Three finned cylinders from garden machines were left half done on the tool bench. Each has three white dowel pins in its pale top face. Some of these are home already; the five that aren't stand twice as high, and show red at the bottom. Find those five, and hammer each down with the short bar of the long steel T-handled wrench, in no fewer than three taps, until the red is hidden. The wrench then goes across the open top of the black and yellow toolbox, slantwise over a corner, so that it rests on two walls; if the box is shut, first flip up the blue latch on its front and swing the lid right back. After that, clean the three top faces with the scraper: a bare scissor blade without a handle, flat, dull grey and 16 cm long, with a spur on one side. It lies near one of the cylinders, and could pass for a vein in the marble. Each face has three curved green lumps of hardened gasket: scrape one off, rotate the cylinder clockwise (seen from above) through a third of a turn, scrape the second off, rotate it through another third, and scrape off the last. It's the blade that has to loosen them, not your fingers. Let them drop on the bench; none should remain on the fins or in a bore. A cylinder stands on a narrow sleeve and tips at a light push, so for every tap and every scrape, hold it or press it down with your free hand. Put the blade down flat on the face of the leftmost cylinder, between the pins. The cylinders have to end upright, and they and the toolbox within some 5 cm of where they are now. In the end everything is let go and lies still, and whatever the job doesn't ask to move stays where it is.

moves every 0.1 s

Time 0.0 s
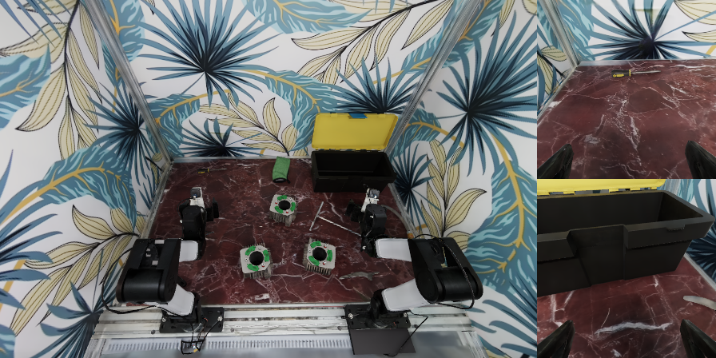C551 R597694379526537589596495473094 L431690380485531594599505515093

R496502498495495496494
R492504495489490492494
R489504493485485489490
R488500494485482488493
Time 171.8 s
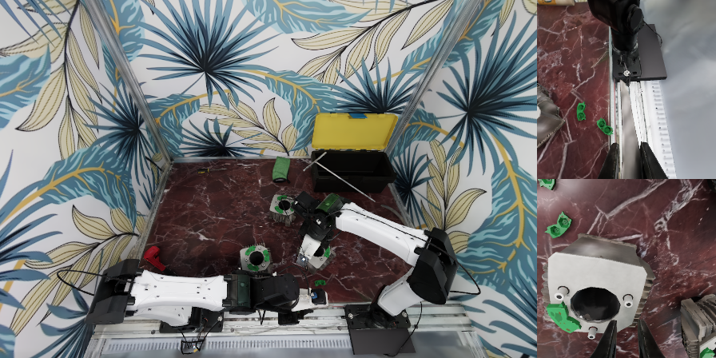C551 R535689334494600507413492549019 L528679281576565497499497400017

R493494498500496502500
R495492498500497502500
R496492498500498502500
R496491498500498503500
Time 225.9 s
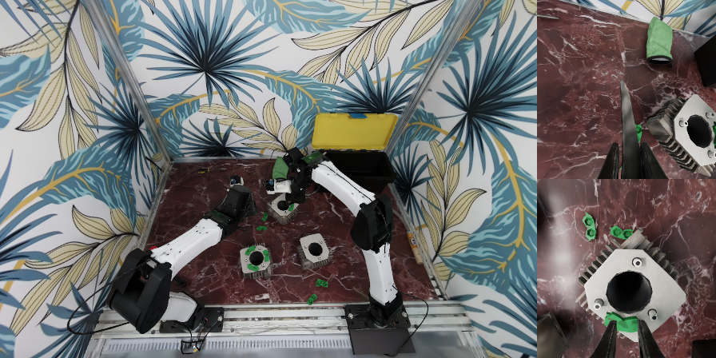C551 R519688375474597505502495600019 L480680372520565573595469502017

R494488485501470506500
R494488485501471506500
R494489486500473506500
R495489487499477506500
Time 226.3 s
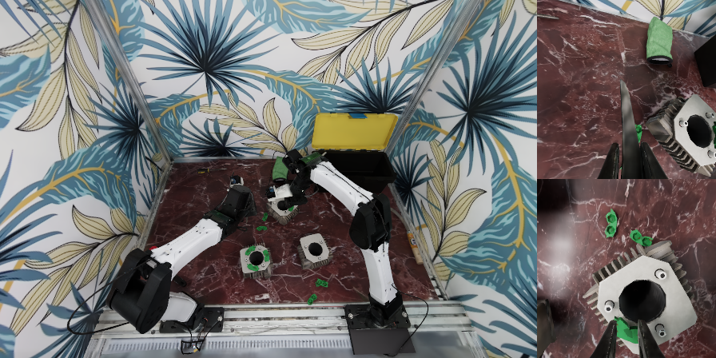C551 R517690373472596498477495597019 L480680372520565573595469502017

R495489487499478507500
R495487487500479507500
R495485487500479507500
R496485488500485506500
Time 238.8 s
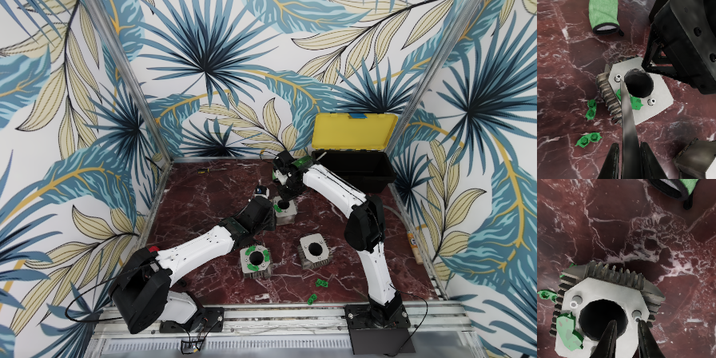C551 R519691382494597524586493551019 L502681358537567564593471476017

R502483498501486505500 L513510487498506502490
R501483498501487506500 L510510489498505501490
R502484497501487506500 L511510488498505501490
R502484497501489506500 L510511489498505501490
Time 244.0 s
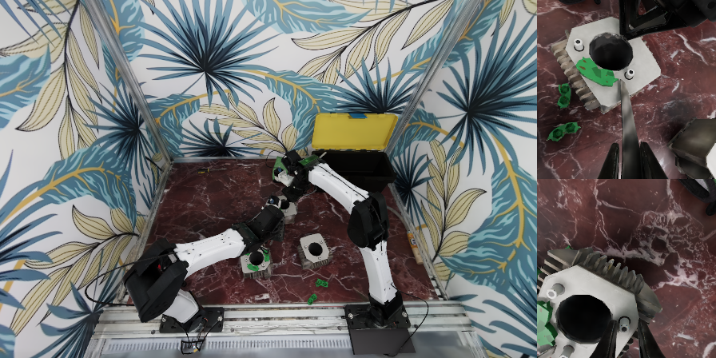C551 R523695383487598516574499568019 L509690352540572556591474468017

R499503501 L502500501
R499503501
R499503501
R500503501
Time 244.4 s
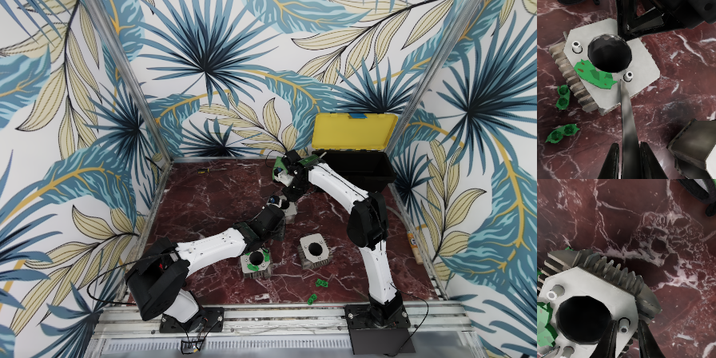C551 R523695383487598516574499568019 L510690353540572556591474468017

R500503500
R500503500
R500503500
R500503500
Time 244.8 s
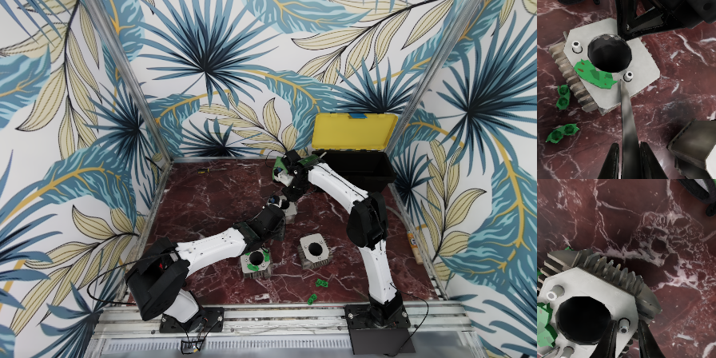C551 R523695383487598516574499568019 L510690353540573556591474468017

R500503500500500500480
R500503500500500500480
R502503501500500499493
R502503501500500499493
R502503501500500499493
R502503501 L495501503500499501490
R502503501 L491500507500497500490
R502503501 L486501512500495501490
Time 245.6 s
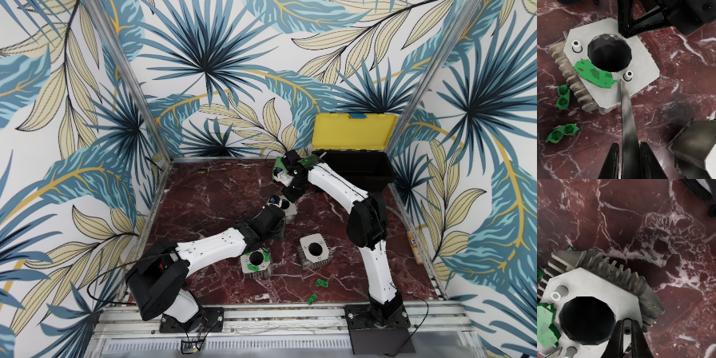C551 R522695383486598515573500568007 L510690353540573556591474468017

R502503501 L482501515500494501490
R502503501 L476501520500491501490
R502503501 L470501525500489501490
R502503501 L463502528501486503490
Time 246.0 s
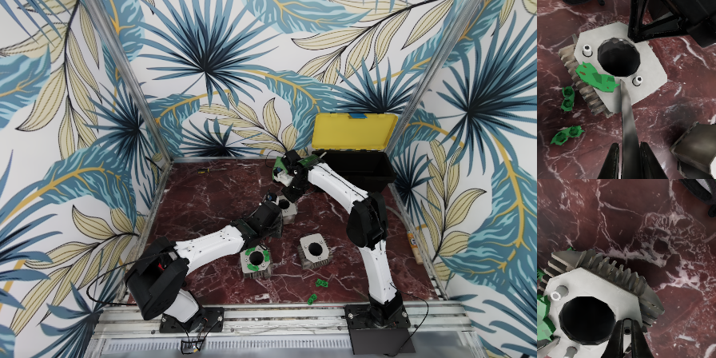C551 R522695383486598516573500568007 L506690356539573556592472472017

R502503501 L463502528502486503490
R502503501 L475501518501491502490
R502503501 L484496511502494501490
R502503501 L490492508503496499490
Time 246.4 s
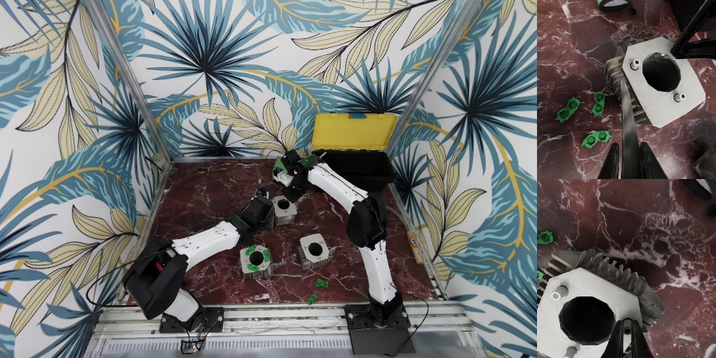C551 R522695383486598516573500568007 L499691361532574559595474480017

R502503501 L495487506504497498490
R502503501 L495484506505497497490
R502503501 L496481507506497496490
R502503501 L496478507507497496490
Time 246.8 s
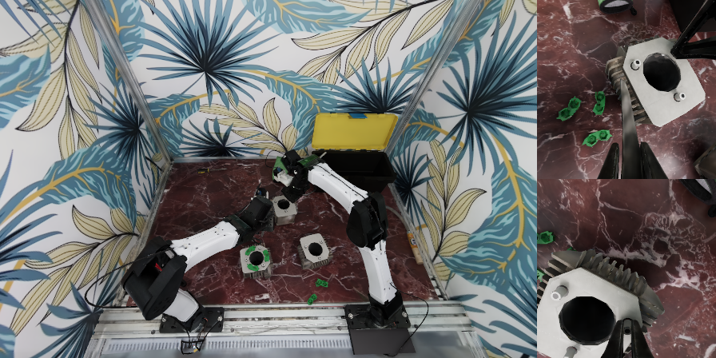C551 R522695383486598516573500568007 L499690361532574559595474480017

R502503501 L496478507507497496490
R502503501 L496481507506497496490
R502503501 L496484507505497497490
R502503501 L496486506505497497490
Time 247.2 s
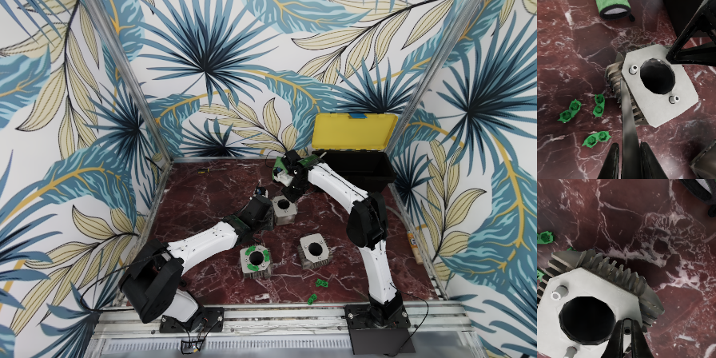C551 R522695383486598516573500568007 L499688361533573560594474480017

R502503501 L496487506505498497490
R502503501 L496487506505498497490
R502503501 L496487506505497497490
R502503501 L497489506504498498490
R502503501 L498494505503498498490
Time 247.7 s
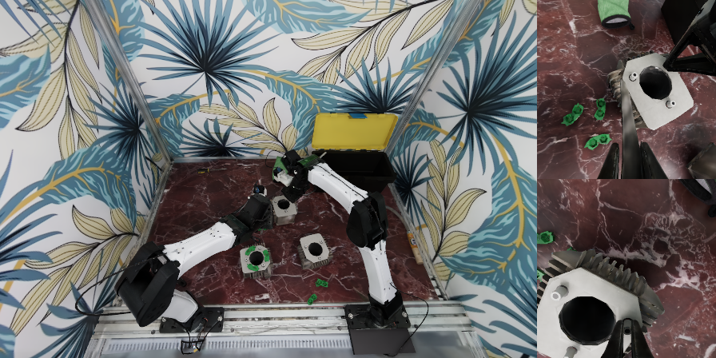C551 R522695383486598516573500568007 L498685362533570563594473481017

R502503501 L499498504
R502503501 L500499502
R502503501
R502503501
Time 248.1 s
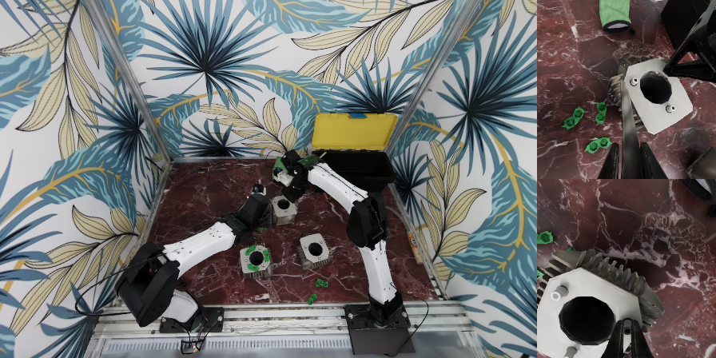C551 R522695383486598516573499568007 L498684363533569564594472481017

R502503501
R502503501
R502503501500500499514
R502503501500500499514
R502503501500500499511
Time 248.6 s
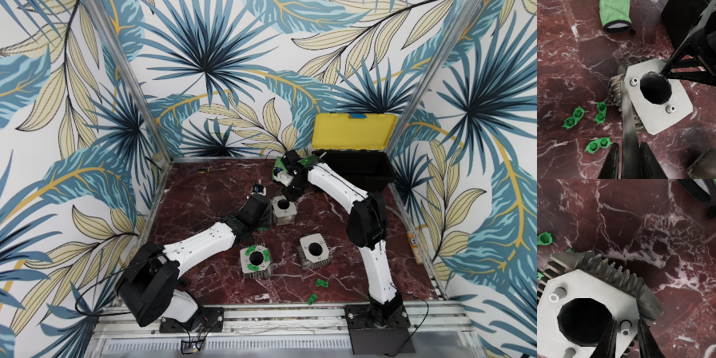C551 R522695383486598516573499568019 L498685363533569564594472481017

R502503499
R502502499
R502503499
R502503499
R502502499
R502502499
R502503499
R502487499503500501500 L500493491497500500490
R502471499506500503500 L500485482493499500490
R502460499508500505500 L498479470490497501490
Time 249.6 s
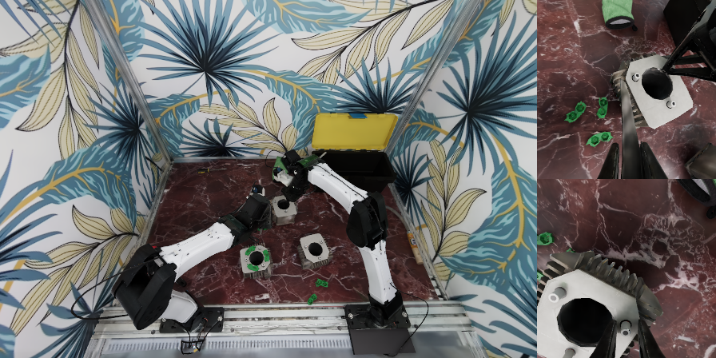C551 R522695383486598516573499568019 L497683360533571562594471483017

R502449499510500506500 L500475462487495502490
R501441500512500507500 L498479459486495503490
R496438493512497507500 L493489455485493506490
R491441485511494507500 L489496453486492508490
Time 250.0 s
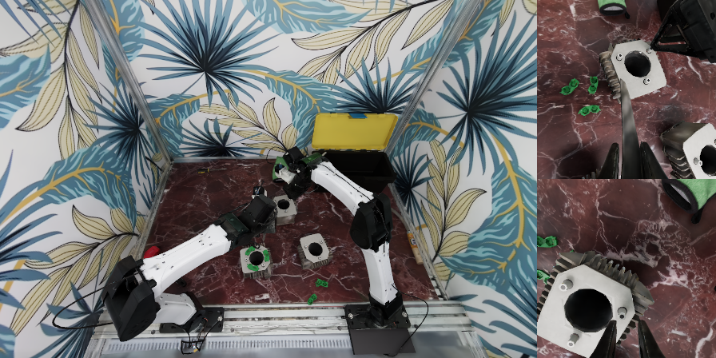C551 R523689384485597521574496568019 L499675349532577556594469489017

R489447481509493506500 L488498452487491509490
R482460469505488503500 L487497454490491509490
R477470460502484501500 L486496457492490509490
R475477453500482499500 L485496457494490510490
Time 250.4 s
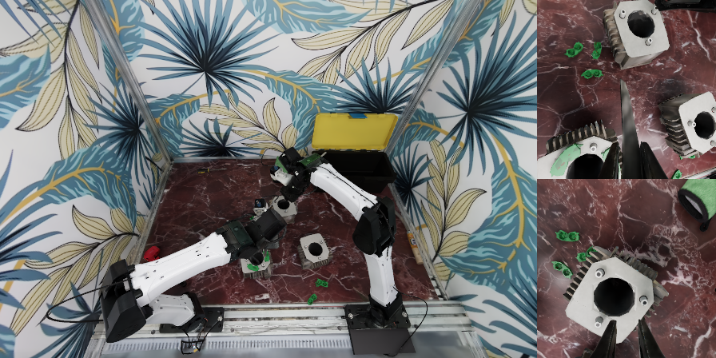C551 R518685377484596521567495575019 L499674334525583550597474496017

R483476462501486501500 L486497470496491508490
R484474464502486501500 L485498471499491508490
R484473463502486501500 L485499469501491508490
R480473458502484501500 L487499462502491509490
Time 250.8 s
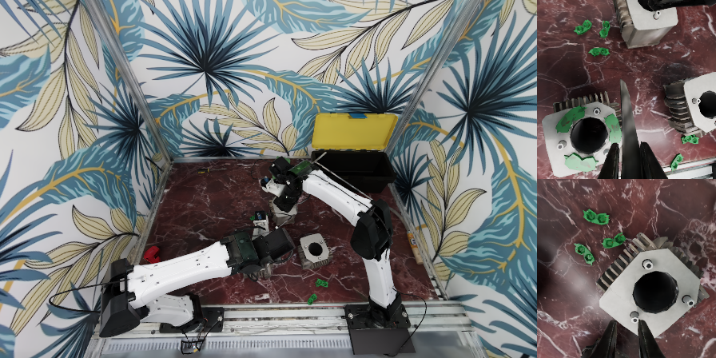C551 R512688367486598516556495583019 L499674322518585549598479500017

R483473464502486502500 L487499473502492508490
R484474463501486501500 L485501476504491507490
R484474463501486501500 L485504474507492507490
R481476458500484500500 L486507465508493508490
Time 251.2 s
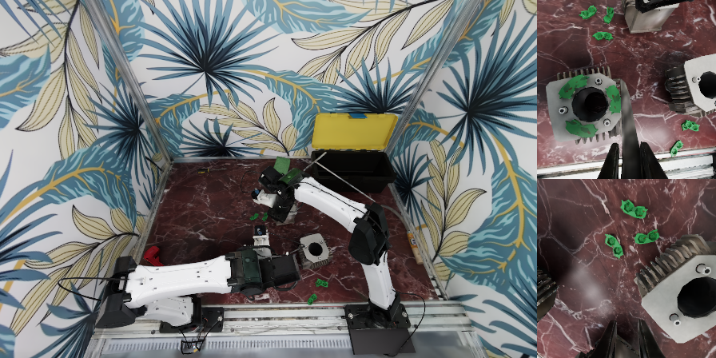C551 R507688357489599512544494590019 L499674311516584552598480503017

R484476465501486501500 L485508476506494509490
R484478465500486501500 L482515482508493509490
R483480465500486500500 L481520482510493508490
R481482462499485500500 L483522476511495508490
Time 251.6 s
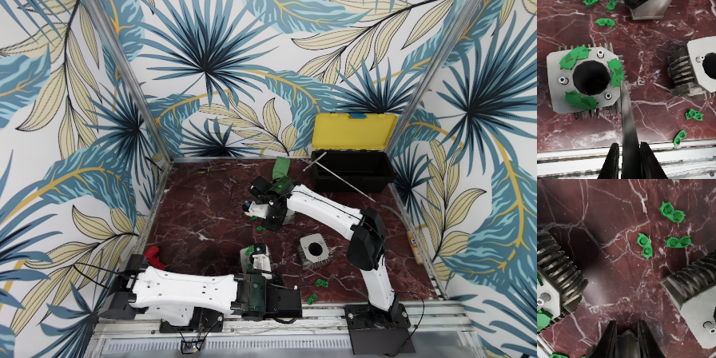C551 R501688347491599509531494595019 L499678302514582556598480504017

R482483467500486500500 L485517483509496508490
R485486471499488500500 L486508497508495506490
R489487477499490500500 L486501505507496506490
R489486478499491501500 L486500506506497507490
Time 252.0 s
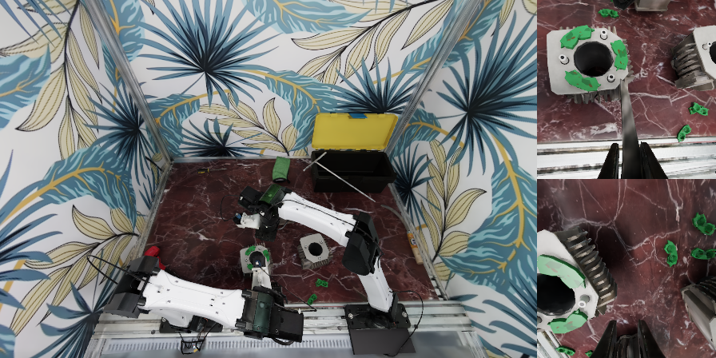C551 R497689340493600507521495598019 L499681297513580559598479507017

R489485478499491501500 L486500506505499508490
R491484480499492501500 L486501506505500509490
R492484484500493502500 L487501505505500509490
R494485485500494502500 L488501505504500509490
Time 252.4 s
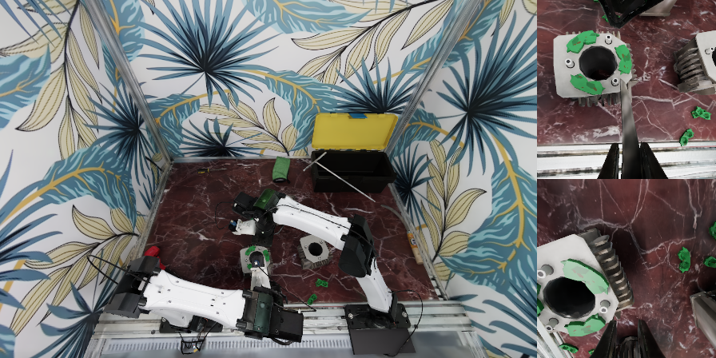C551 R494690336495600506514495599019 L497681298510579561598481508017

R494484486500494502500 L490501503503500507490
R494485485499494502500 L494500502502501505490
R493485485499494502500 L497499501
R495484488500496502500
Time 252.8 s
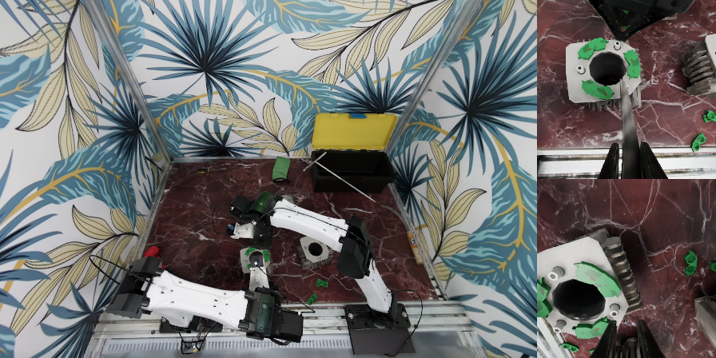C551 R493690333496600505510496599019 L495682299506578563599486507017

R496483490500497503500
R498482492500497503500
R498482493500498503500
R498482493500498503500
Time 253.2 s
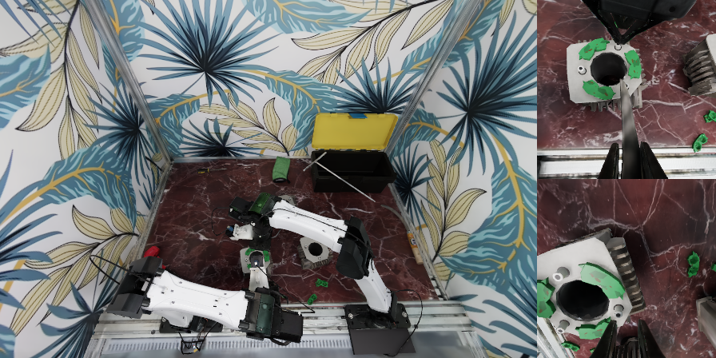C551 R492690333497600505509496599019 L495682299506578563599487507017

R498482494500498503500
R498485494500498503500
R499488495500498503500
R500490497
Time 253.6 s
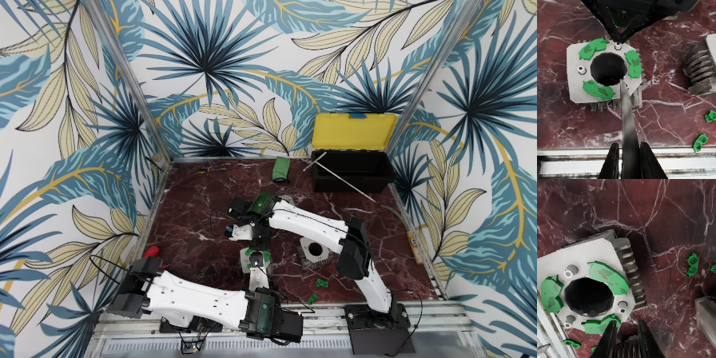C551 R492689332496600505508495600019 L495682299506578563599487507017

R500490498
R500490499
R500492499
R500496499
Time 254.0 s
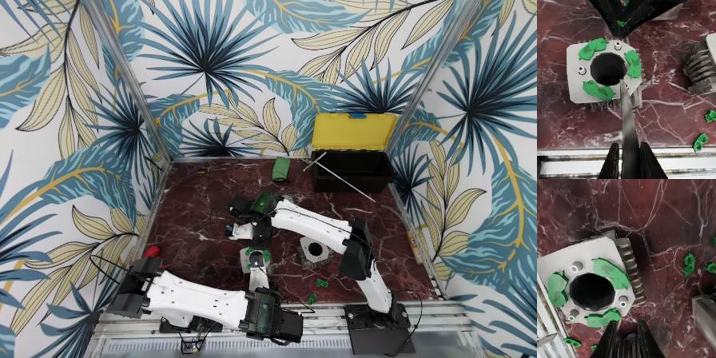C551 R492686332494600506507495600019 L495682299506578563599487507017

hold
R500503499
R500503500
R500503500
R500503500
R500503500
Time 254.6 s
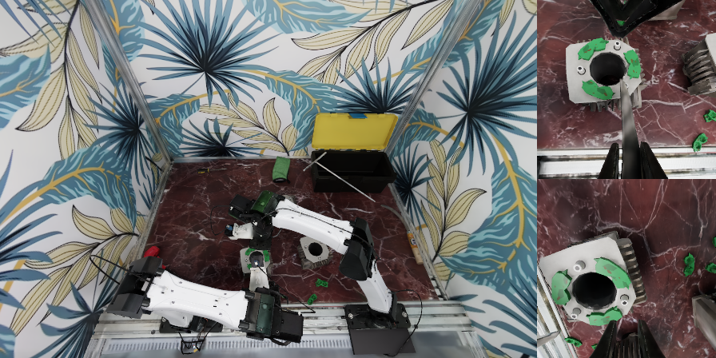C551 R492686331493600505507495600019 L495682299506578563599487507017

R500503500
hold
hold
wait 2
R500508500499500498500 L500509498500500505490
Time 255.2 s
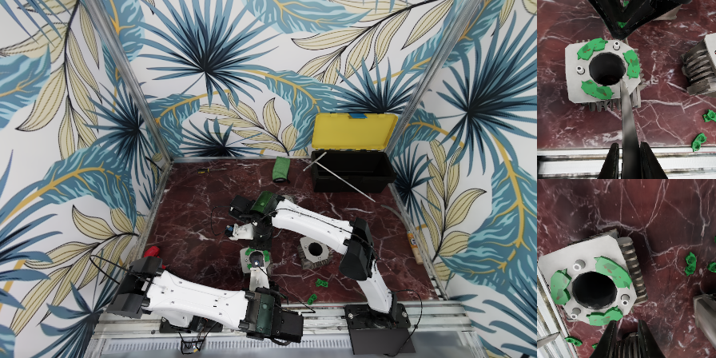C551 R492686331494600505507495600019 L495682299506578563599487507017

R500513499498500496500 L500516497501501509490
R500517499498500495500 L500520496501501511490
R499518499498500495500 L499515497501501508490
R498521500498500495500 L498512498501500506490
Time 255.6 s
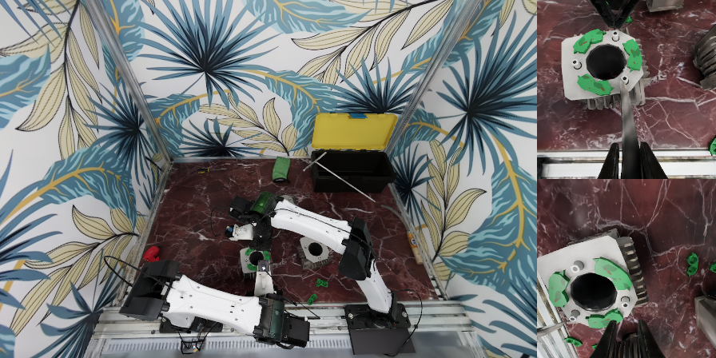C551 R492687331495600504507496600019 L496687298499577564600496505017

R498521500498500495500 L498510499501500505490
R499521500498500495500 L498511500501499506490
R499520500498500495500 L498510501501499506490
R499520500498500495500 L497507501500499504490
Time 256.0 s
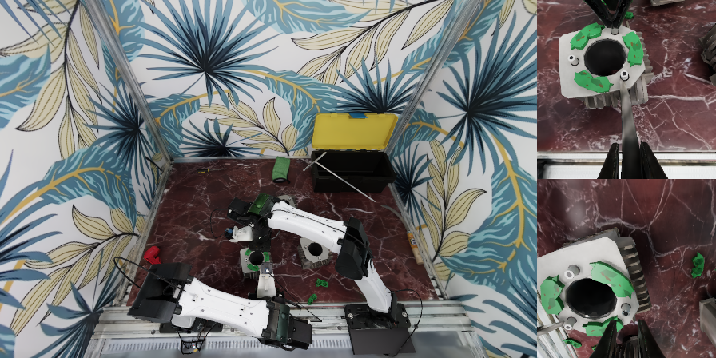C551 R492690331498600503507497600019 L496690298495576565600502505017

R499521500498500495500 L498503501
R499520500498500496500 L497500501
R499517500498500496500 L497500501
R499514500498500497500 L497500501
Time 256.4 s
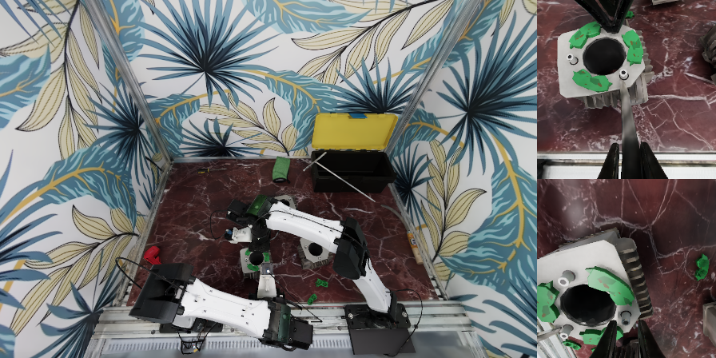C551 R492692331499600502507498600019 L496690298495576565600503505017

R500513500498500497500 L497500501
R500512500499500497500 L497500501
R500512500499500497500 L497500500
R500512500499500497500 L497500500
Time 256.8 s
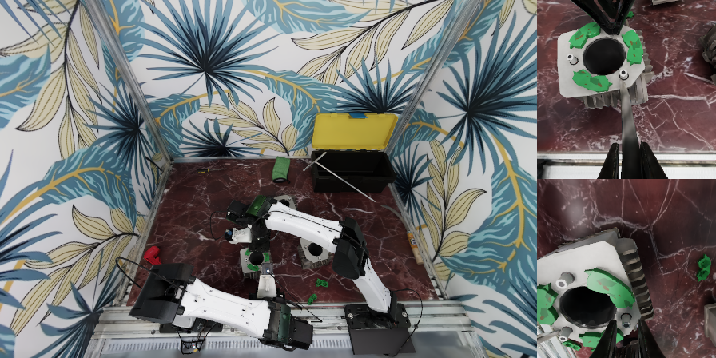C551 R492693331500600502507498600019 L496690298495576565600503505017

R500511500499500497500 L498500500
R499507500 L497500500
R500503500 L498500500
R500503501 L498500500
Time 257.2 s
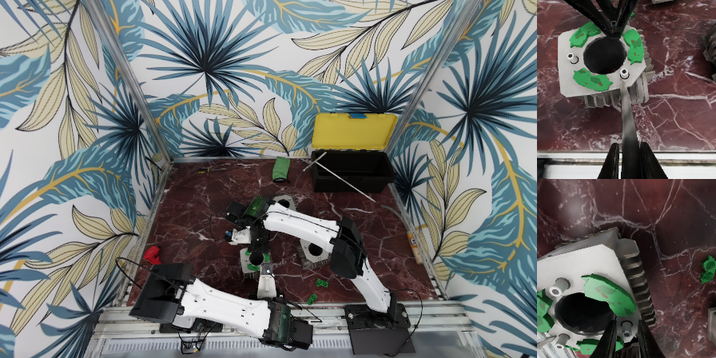C551 R492695331501600501507499600019 L496691298495576564600503505017

R500503501
R500503501
R500503500
R500502501
R500502501
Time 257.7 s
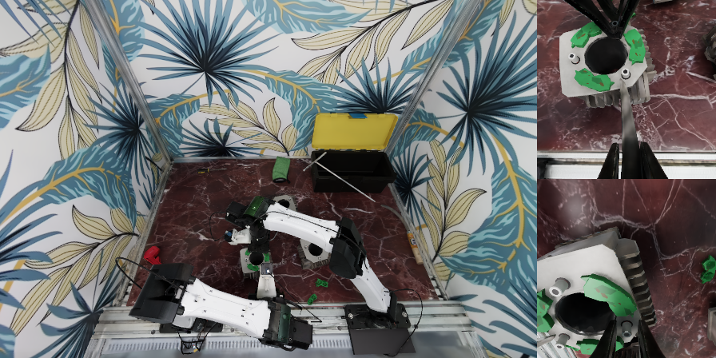C551 R492695331502600501507499600019 L496691298494576564600504505017

R500503500
R500502500500500500480 L499498500500500499490
R500502500500500500480 L499496501500500497490
R500502500500501500493 L490497503500499498490
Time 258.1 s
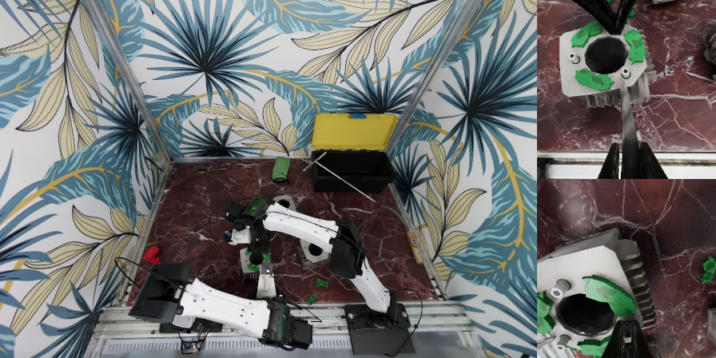C551 R492695331501600501507499600007 L496690298495576564600503505017

R501502500500501500493 L481499505
R501503500500501500493 L475501506500499499490
R501502500 L474502505500500498490
R501503500 L473502504500501498490
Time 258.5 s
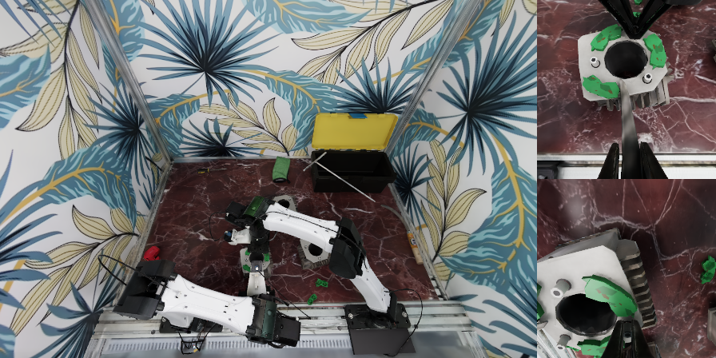C551 R492695331501600501507499600007 L489689299497577564600500505017

R502503500 L475501502500501497490
R502503500 L476501501499502496490
R502503500 L477501500499503495490
R502502500 L477501498499504492490
